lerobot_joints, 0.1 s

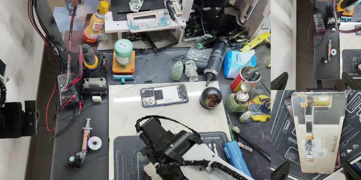R joints 38 86 52 -52 0 93, 202 -69 53, 6 5 -100, -81 -58 -7, 94. L joints 12 77 97 -83 7 11, 279 268 303, 47 -2 -88, -2 -100 1, 94. Camera 61 17 811, 47 -2 -88, -5 -100 0
{"right_j1.pos": 38.3, "right_j2.pos": 86.2, "right_j3.pos": 52.5, "right_j4.pos": -52.0, "right_j5.pos": -0.2, "right_j6.pos": 93.2, "right_grip.pos": 100, "left_j1.pos": 12.1, "left_j2.pos": 77.2, "left_j3.pos": 97.5, "left_j4.pos": -83.0, "left_j5.pos": 6.8, "left_j6.pos": 11.1, "left_grip.pos": 100}

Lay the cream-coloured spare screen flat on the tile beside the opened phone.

{"right_j1.pos": 38.0, "right_j2.pos": 89.2, "right_j3.pos": 53.8, "right_j4.pos": -52.9, "right_j5.pos": -0.2, "right_j6.pos": 93.4, "right_grip.pos": 100, "left_j1.pos": 12.1, "left_j2.pos": 77.2, "left_j3.pos": 97.5, "left_j4.pos": -83.0, "left_j5.pos": 6.8, "left_j6.pos": 11.1, "left_grip.pos": 100}
